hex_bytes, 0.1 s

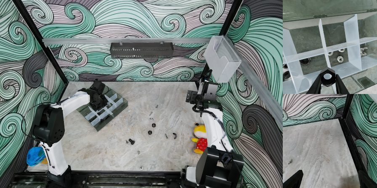R 320 621 506, 16 64 76, 98 0 -21, 92. L -272 778 550, 1 93 36, 78 -23 59, 24. Camera 866, -1 76 64, 100 1 0

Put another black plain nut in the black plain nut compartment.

8008008008008008000008127EC8127FD80B7DBFFF
